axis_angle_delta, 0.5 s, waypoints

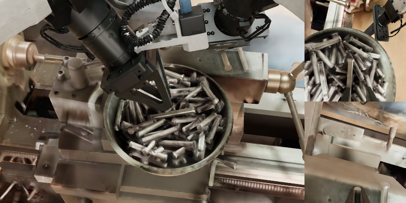R 376 -149 212, 32 4 -95, 14 -99 0, 7. L 230 -47 259, -26 -59 -76, -95 2 31, 19. Camera -65 -38 683, 56 1 -83, 0 -100 -2

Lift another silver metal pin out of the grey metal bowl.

right rotation: -0.21 0.15 -0.97 0.4; gripper: 2.4
left position: -0.2 0.0 -2.4; rotation: 0.63 0.78 0.00 4.4; gripper: 1.9
